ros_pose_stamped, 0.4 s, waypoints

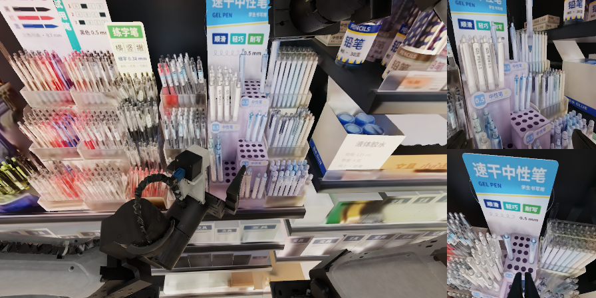R 318 -118 456, 89 15 -43, 17 -99 2, 5. L 189 -12 249, 83 -52 20, -52 -85 -2, 93. Camera -84 -1 544, 72 -5 -69, -4 -100 2
right_pose: {position: {x: 0.3179, y: -0.1183, z: 0.4559}, orientation: {x: -0.841, y: -0.076, z: -0.534, w: 0.038}}
right_gripper: {position: 0.0048}
left_pose: {position: {x: 0.1891, y: -0.0119, z: 0.2493}, orientation: {x: 0.607, y: -0.179, z: 0.746, w: 0.206}}
left_gripper: {position: 0.0932}

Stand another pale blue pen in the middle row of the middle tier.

right_pose: {position: {x: 0.3156, y: -0.1273, z: 0.3360}, orientation: {x: -0.823, y: -0.075, z: -0.561, w: 0.042}}
right_gripper: {position: 0.0000}
left_pose: {position: {x: 0.1891, y: -0.0118, z: 0.2492}, orientation: {x: 0.608, y: -0.179, z: 0.746, w: 0.206}}
